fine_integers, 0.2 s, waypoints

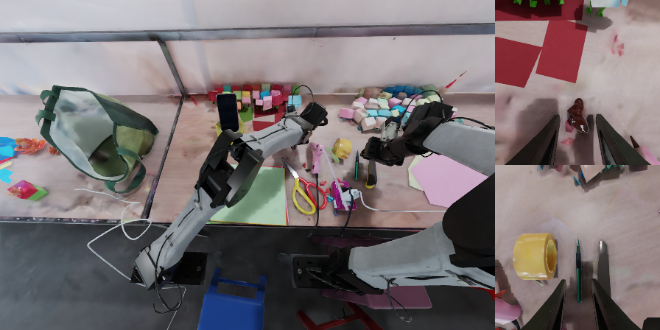R 357 -423 74, 38 -13 -92, -34 -94 -1, 37. L 474 -170 19, 57 -10 -82, 6 -98 17, 50. Camera 56 -1 556, 47 2 -88, 2 -100 -1
35655,-42253,7427,29705,-5234,6243,3721,47380,-16988,1928,28607,1660,8840,4980

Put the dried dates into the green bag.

35663,-42231,7412,29674,-5384,6287,3757,47608,-16979,1321,28622,1768,8721,3922
